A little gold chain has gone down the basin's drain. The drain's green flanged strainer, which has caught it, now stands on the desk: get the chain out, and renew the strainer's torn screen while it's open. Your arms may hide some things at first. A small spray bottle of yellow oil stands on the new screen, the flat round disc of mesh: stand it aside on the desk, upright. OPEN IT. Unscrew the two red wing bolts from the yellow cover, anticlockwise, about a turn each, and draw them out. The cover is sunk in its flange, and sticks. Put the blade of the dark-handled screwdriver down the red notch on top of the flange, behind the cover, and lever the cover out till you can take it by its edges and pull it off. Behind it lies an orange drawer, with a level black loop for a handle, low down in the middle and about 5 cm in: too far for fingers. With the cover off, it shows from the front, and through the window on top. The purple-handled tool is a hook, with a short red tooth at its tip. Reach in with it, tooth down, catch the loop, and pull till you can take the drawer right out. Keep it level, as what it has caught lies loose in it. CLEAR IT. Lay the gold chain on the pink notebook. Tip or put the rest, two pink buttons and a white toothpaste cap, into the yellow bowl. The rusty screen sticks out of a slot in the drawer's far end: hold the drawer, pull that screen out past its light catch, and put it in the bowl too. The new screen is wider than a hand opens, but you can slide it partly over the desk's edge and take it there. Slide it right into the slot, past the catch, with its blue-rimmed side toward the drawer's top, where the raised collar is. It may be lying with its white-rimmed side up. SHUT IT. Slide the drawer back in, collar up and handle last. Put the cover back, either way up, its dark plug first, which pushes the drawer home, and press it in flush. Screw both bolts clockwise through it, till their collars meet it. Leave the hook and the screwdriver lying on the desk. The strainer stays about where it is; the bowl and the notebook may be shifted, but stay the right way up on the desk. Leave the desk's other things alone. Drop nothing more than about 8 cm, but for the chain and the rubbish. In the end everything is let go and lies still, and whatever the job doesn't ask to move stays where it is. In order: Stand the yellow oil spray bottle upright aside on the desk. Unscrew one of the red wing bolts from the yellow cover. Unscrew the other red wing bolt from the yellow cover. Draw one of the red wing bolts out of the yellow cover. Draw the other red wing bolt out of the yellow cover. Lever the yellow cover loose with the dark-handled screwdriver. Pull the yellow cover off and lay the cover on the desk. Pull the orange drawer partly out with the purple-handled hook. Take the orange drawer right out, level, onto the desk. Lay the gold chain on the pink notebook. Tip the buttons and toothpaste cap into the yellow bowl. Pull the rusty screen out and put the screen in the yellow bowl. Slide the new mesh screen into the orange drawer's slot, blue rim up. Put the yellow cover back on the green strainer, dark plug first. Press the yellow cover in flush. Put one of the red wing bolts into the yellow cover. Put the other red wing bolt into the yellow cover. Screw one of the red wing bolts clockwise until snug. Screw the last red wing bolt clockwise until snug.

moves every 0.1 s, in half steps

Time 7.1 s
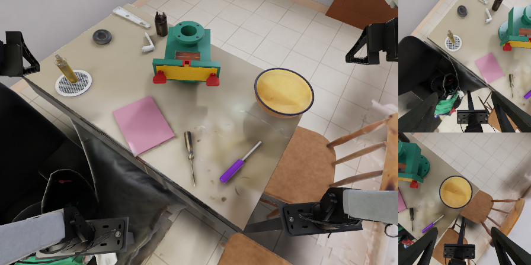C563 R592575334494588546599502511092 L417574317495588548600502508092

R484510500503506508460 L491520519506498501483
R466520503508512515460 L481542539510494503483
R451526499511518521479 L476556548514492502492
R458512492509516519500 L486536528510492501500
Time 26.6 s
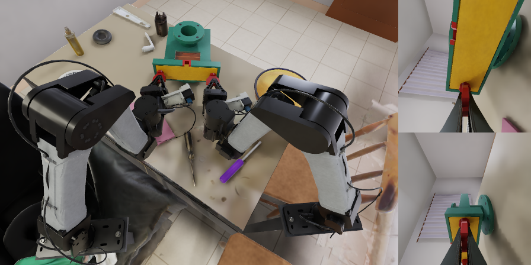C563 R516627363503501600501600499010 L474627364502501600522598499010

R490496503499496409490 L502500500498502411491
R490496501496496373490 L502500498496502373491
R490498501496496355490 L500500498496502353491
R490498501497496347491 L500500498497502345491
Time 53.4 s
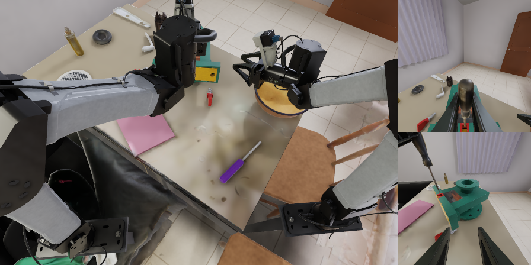C563 R533614371421521557558501581049 L495579370502501600600501498022

L498490500
L498490500
L498490500
L498490500
L498490500
L498490500
L498490500
L500490500
L500492500
L502502502500500500490
L505514505496500501490
L507524507494500503490
L507532509494500503490
L507536509493500505490
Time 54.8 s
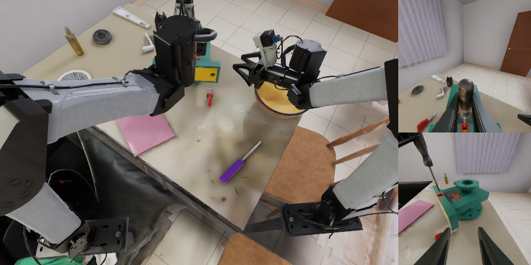C563 R533614371421521557558501581049 L495580370502501600600501498022

L508540511493500505490
L507536509493500505490
L507538509493500505490
L507536509493500505490
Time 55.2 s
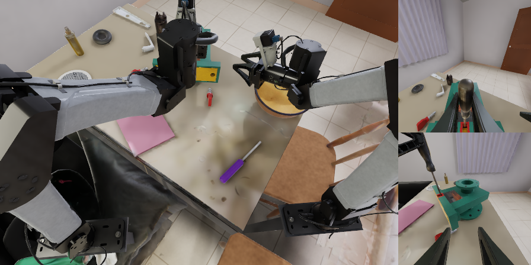C563 R533614371421521557558501581049 L496583371502503600600502498022

L508532511495500505490
L506528513
L506524511
L503518510
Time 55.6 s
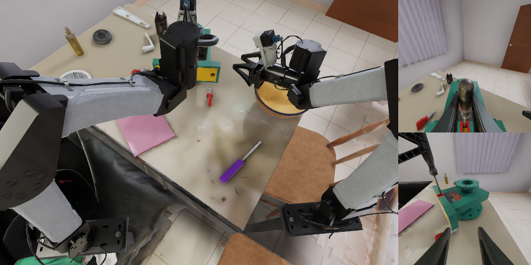C563 R533614371421521557558501581049 L496585372502504600600503498022

L505516507
L505514505
L505516505
L505516505
L505516505
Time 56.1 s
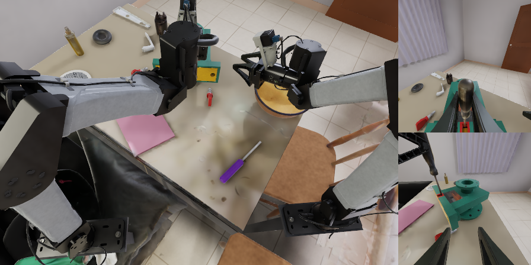C563 R533614371421521557558501581049 L496585372502504600600503498022

L505514505
L503512504
hold
L498494498
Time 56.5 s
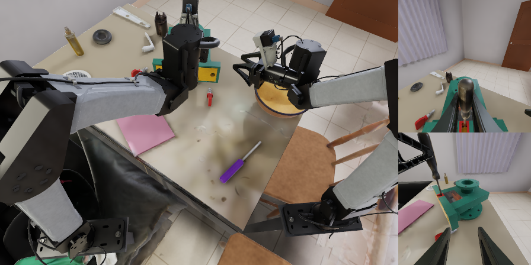C563 R533614371421521557558501581049 L497588373502506600600505498022

L498492498
L498492498
L498492498
L498492498
L498492498
L498492498
L498494498
L498492498
L494506513485500496490
L490520528471500492490
L489524534462498491490
L493528533460498491490
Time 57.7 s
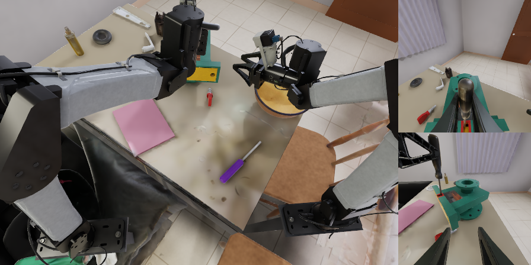C563 R533614371421521557558501581049 L495588377503522598600504496022

L501528522473498494490
L509532519475498495490
L509536519473500498490
L507536521473500498490
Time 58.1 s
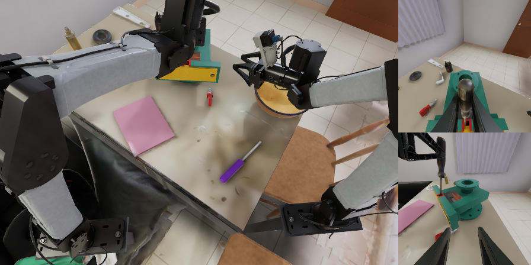C563 R533614371421521557558501581049 L495589381502535594600502497022

L508536515480500499490
L512532512482500499490
L512530514484500498490
L510526517484500498490
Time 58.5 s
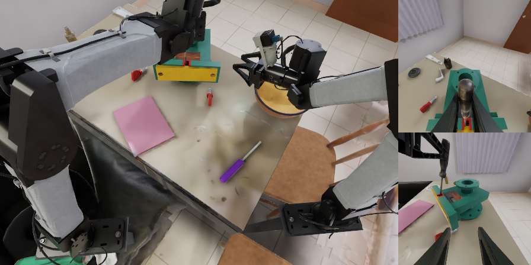C563 R533614371421521557558501581049 L495589383502542591600501497022

L511524519484500498490
L510526513488500498490
L509526509492500497490
L509530505494498499490
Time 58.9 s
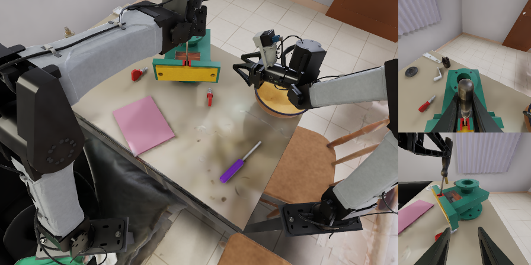C563 R533614371421521557558501581049 L495589384504546589600499496022

L507532505494498501490
L505532505494498503490
L505532503494498503490
L503528504
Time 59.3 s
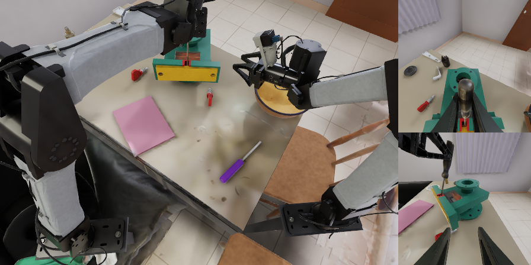C563 R533614371421521557558501581049 L496590385504547588600499496022

L502520502
L502518502
L502518502
L502518502
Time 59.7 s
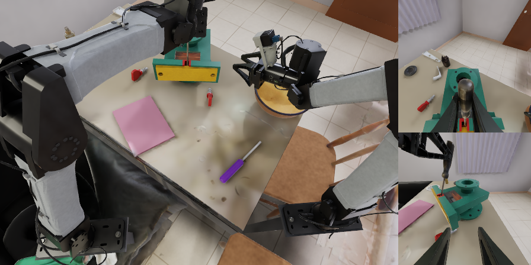C563 R533614371421521557558501581049 L496590385503547588600500497022

L500518502
L502518500
L502518500
L502516500
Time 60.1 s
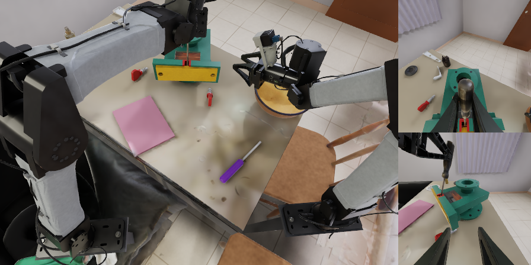C563 R533614371421521557558501581049 L496590385503547588600500497022

L502516500
L502516500
L502516500
L502516500
L502516500
L503520504490500501490
L501526508484500500490
L502528512480502501490
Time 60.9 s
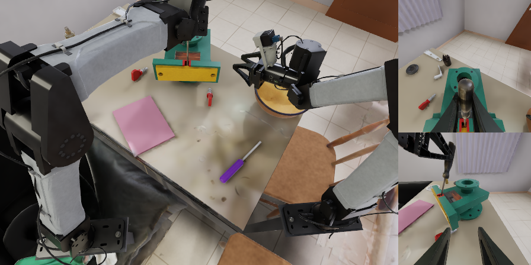C563 R533614371421521557558501581049 L496591386500550587600501499022

L502530512480504499490
L501526508484504498490
L500524502490504497490
L500524500492504497490
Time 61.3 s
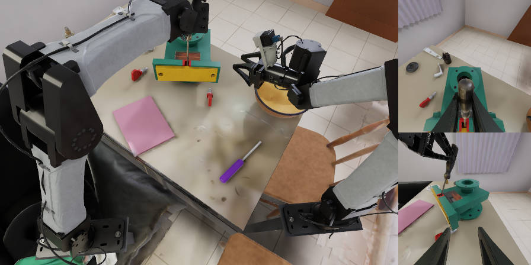C563 R533614371421521557558501581049 L496591387500554584600501500022

L500524498492506499490
L500524498492504499490
L500524498492504499490
L500522498492504499490
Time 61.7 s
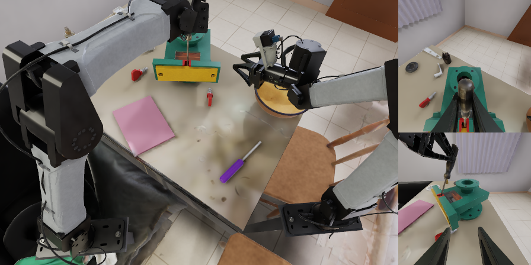C563 R533614371421521557558501581049 L496591387500554584600501500022

L500522498492504499490
L502522498494504499490
L502522498494504499490
L502520498494504499490
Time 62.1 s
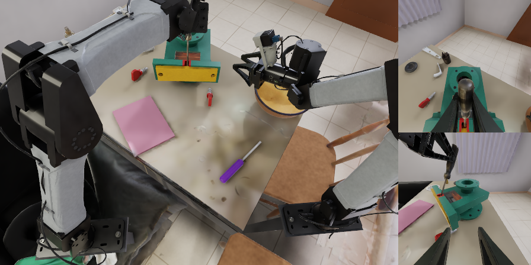C563 R533614371421521557558501581049 L496591387501554584600500499022

L502520498494504499490
L502522498494504501490
L502520498494502501490
L502520498494502501490
L502520498494502501490
L502524502488502500490
L501528508482502501490
L503526510482504501490
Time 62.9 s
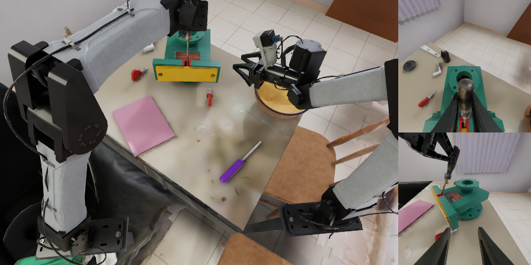C563 R533614371421521557558501581049 L496592389501558582600499499022

L503524510480504501490
L504524512480502501490
L503522510482502502490
L505520507488504502490
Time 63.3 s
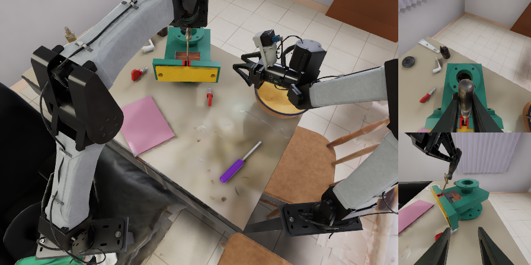C563 R533614371421521557558501581049 L496593390500565576600500499022

L503522504492504501490
L503522504494504501490
L503522504496504501490
L503522504496504501490
L502522502494504501490
L502522502494504501490
L503522504496504501490
L503522504496504501490
L502522502494504501490
L502522502494504501490
L503522504496504501490
L503522504496504501490
L508506487510504501490
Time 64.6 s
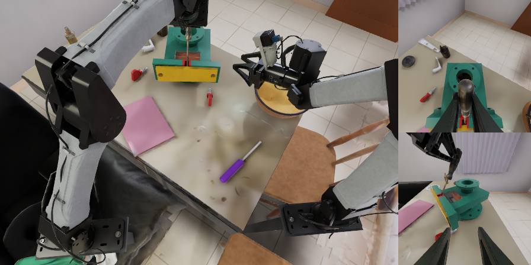C563 R533614371421521557558501581049 L496593390500565576600500499022

L512490470524504501490
L508486458531502502490
L501480451531500504490
L499484452527500506490
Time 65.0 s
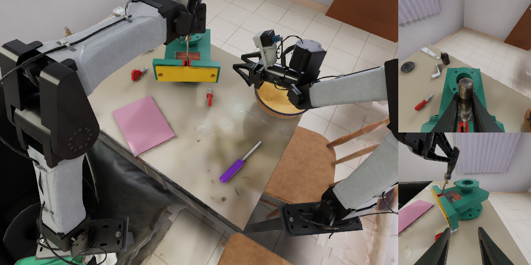C563 R533614371421521557558501581049 L495592388503550586600496499022

L496486456525500509490
L497490466516500510490
L496492474507500509490
L497492478503500510490
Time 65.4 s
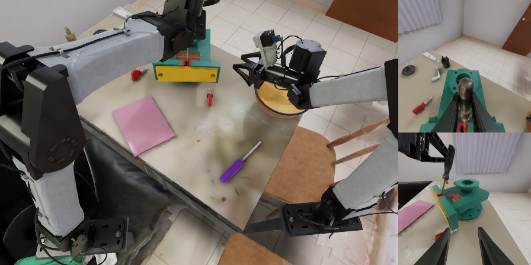C563 R533614371421521557558501581049 L495592386503543590600496499022

L497492480501500510490
L496500488493500509490
L495506497483502508490
L498502498487502508490
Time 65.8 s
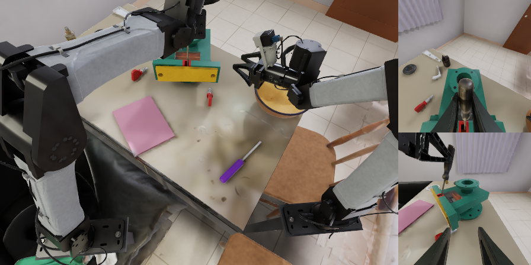C563 R533614371421521557558501581049 L495592385502546589600497499022

L501506504487502506490
L503512508484504504490
L504514512482504504490
L504516512486504502490
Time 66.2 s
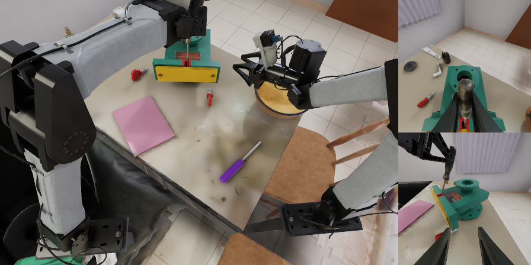C563 R533614371421521557558501581049 L495593386501553585600499499022

L504514512484504502490
L504512514478504501490
L506510515474504502490
L506504511482502501490
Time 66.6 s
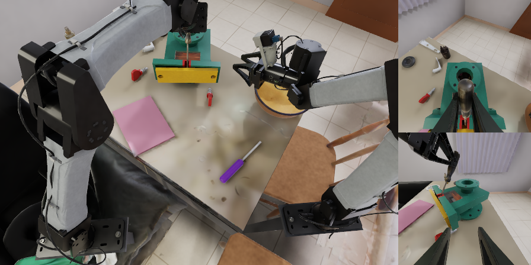C563 R533614371421521557558501581049 L495595388500563577600500500022

L507498507492504499490
L505498505
L505498503
L504500501
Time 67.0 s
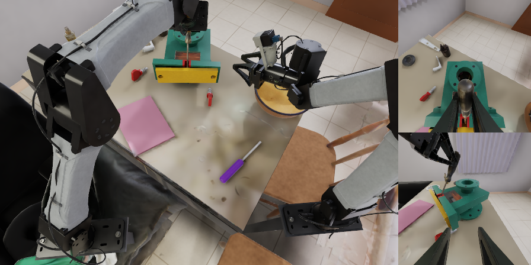C563 R533614371421521557558501581049 L495595388499565576600501500022

L505500503
L504500501
hold
hold
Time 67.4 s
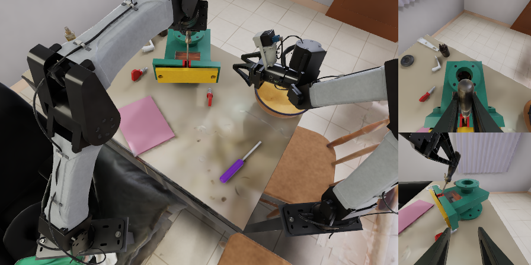C563 R533614371421521557558501581049 L496595389501566575600500498022

hold
hold
hold
hold
L505482481518498499490
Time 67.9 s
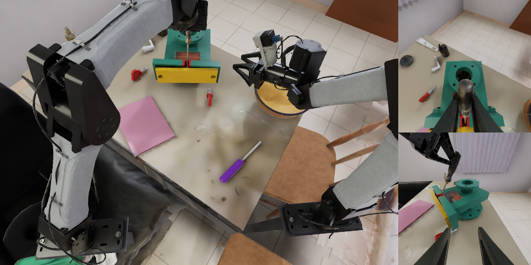C563 R533614371421521557558501581049 L496595389502565576600500497022

L509464464534498499490
L498460454542496500490
L494452442545494502490
L490448441545492502490
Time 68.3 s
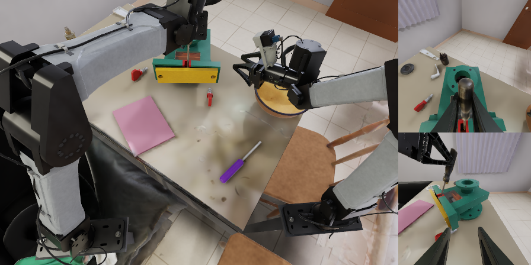C563 R533614371421521557558501581049 L496593385504547588600499496022

L489446439544492500490
L487446439544492500490
L487444437544492500490
L484434446532492498490
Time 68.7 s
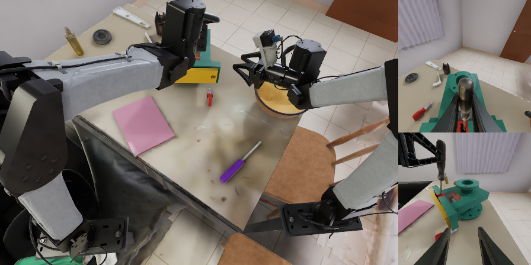C563 R533614371421521557559501581049 L496590379504525597600499496022

L484424456522492495490
L480408460519492491490
L476388461522492487490
L469366454524492485490
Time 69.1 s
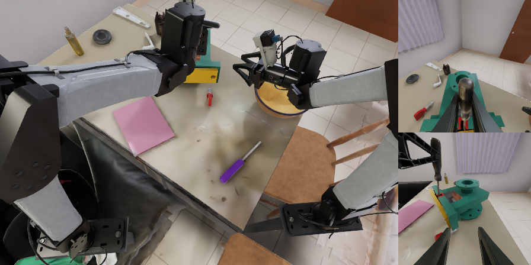C563 R533614371421521557559501581049 L496589377505523597600500495022

L470368456524492485490
L467356448524492485490
L472386427508492487490
L475412409492490489490
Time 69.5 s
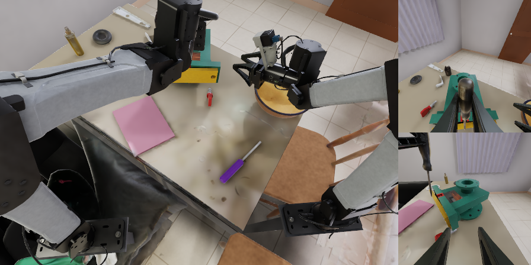C563 R533614371421521557559501581049 L495583371506527596600501494022

L480434402486488488490
L479442408486484484490
L477428435497482480490
L478420441499480478490
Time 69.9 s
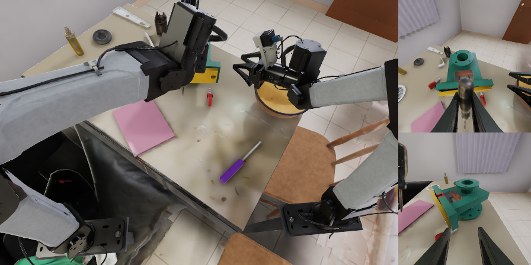C563 R533614371421521557559501581049 L496593357503549587600506493022

L481418434495480478490
L482412442501482480490
L488414445503482477490
L487424439497482480490
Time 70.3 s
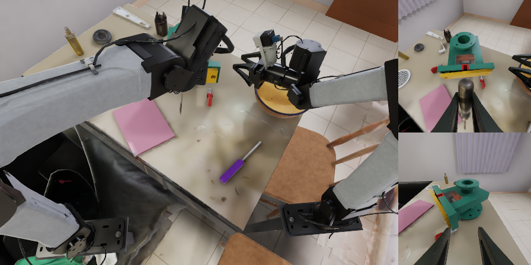C563 R533614371421521557559501581049 L494597347498564576600509496022

L491424449501484480490
L498436456499484476490
L498456456491486479490
L500454468495488480490
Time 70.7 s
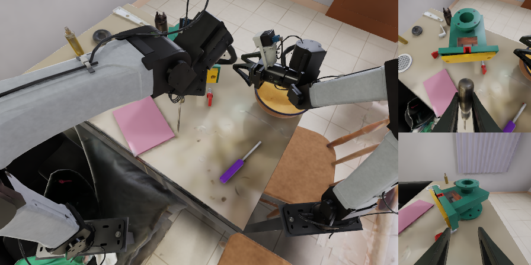C563 R533614371421521557559501581049 L493600337495576565600508499022

L507474477493488481490
L507496481485488482490
L506494487490490485490
L509500489488492486490
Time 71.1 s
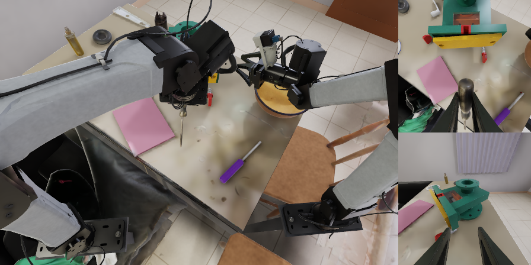C563 R533614371421521557559501581049 L495608332495586551600505500022

L506506487484492486490
L503494494490492487490
L501504496486490488490
L501512494482490488490
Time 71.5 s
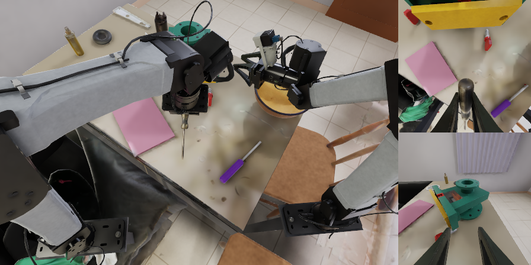C563 R533614371421521557559501581049 L495618327496594534600504500022

L502502500490490489490
L506508499486492488490
L505514495482492488490
L502506500487492492490
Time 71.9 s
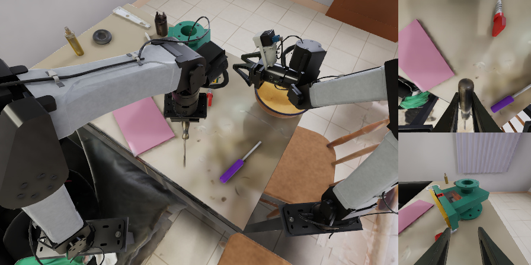C563 R533614371421521557559501581049 L495627323497599517600503503022

L506514497485494492490
L510518497482494490490
L508508503489494491490
L506516503489496491490
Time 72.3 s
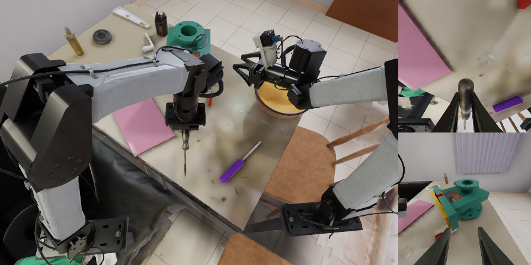C563 R533614371421521557559501581049 L495637319497600499600503505022

L509514507491496491490
L507512509493498493490
L506512513
L507504519509500495490
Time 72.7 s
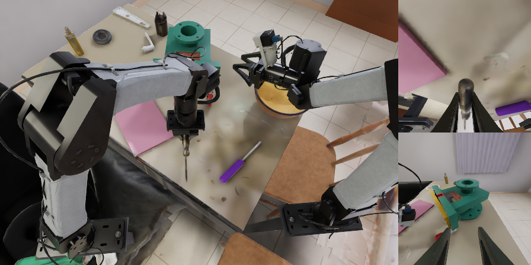C563 R533614371421521557559501581049 L496644317499599488600502506022

L503500522514500496490
L496502517512500498490
L492504513510500501490
L492500515512500502490
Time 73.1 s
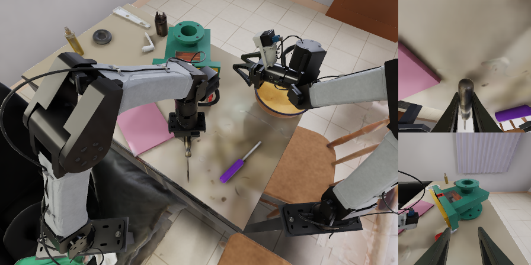C563 R533614371421521557559501581049 L497648318501599488600500506022

L492492517512498502490
L492490517512498502490
L492492517514500502490
L492494517514500502490
L492496517514498502490
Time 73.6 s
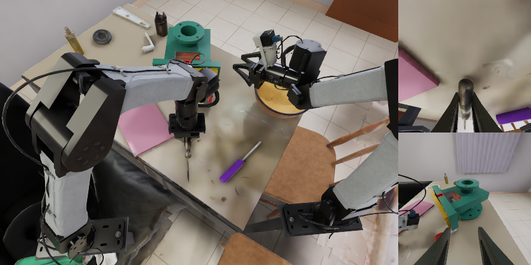C563 R533614371421521557559501581049 L497649318501599487600500506022

L492498517512498502490
L492498517512498502490
L492498517512500502490
L492498515512500502490
L492498515512498502490
L490498516512498502526
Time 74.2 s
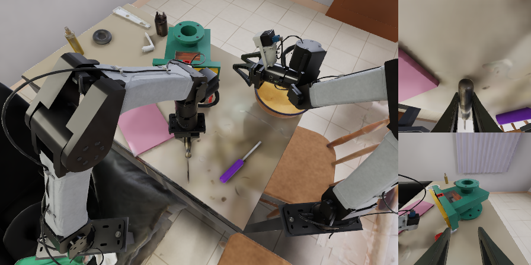C563 R533614371421521557559501581049 L497649318501599488600500506024

L490498516512498502526
L490496516512500502520
L490486514511498505500
L491488511508500503500
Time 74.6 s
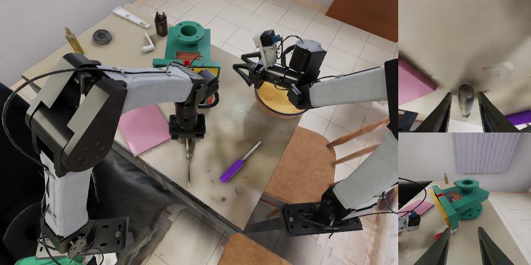C563 R533614371421521557559501581049 L497651318502599489600499506046

L491488511508498503500
L491488511508500503500
L491488511508498503500
L491488511508500503500
L491488511508498503500
L491488511508500503500
L491488511508500503500
L493488509506500503500
L497488506
